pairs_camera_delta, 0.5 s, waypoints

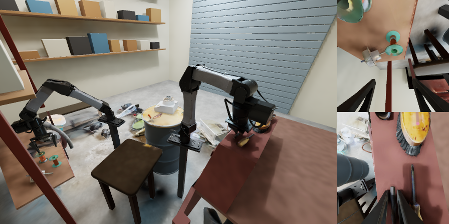R 331 92 639, 34 64 69, 63 39 -67, 21. L -763 229 868, 33 94 9, 77 -33 55, 80. Camera 592, 0 -87 -49

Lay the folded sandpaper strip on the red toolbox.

R: position x=+5 y=-64 z=+46 rotation rx=-0.4 ry=-0.9 rz=-0.4 grip=+1 | L: position x=+0 y=+0 z=+0 grip=+1
